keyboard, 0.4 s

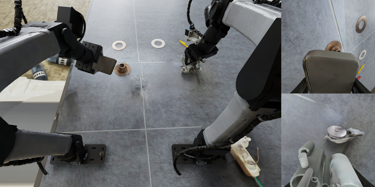R 241 428 418, -5 98 17, 92 -2 38, 69. L -179 412 389, 17 87 46, 31 -49 82, 68. Camera 560, 0 87 50, 100 0 0

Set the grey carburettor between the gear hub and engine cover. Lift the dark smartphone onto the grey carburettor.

R> a51 f6 w16 q15 x41 L> x41
